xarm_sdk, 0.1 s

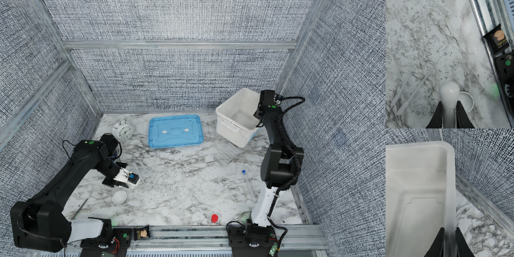R 507 -445 205, 56 -43 -71, -68 -73 -9, 14. L 177 221 147, -11 -35 -93, -94 35 -2, 18. Camera -131 -53 877, 64 -1 -77, -1 -100 0
right.set_servo_cartesian([507.3, -444.8, 205.2, -173.0, -44.5, -47.9])
right.set_gripper_position(125)
left.set_servo_cartesian([177.2, 220.8, 146.6, -178.8, -21.8, -111.0])
left.set_gripper_position(164)

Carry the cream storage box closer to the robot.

right.set_servo_cartesian([513.8, -445.0, 220.1, -169.5, -46.8, -50.4])
right.set_gripper_position(0)
left.set_servo_cartesian([177.2, 220.8, 146.6, -178.7, -21.8, -111.2])
left.set_gripper_position(0)
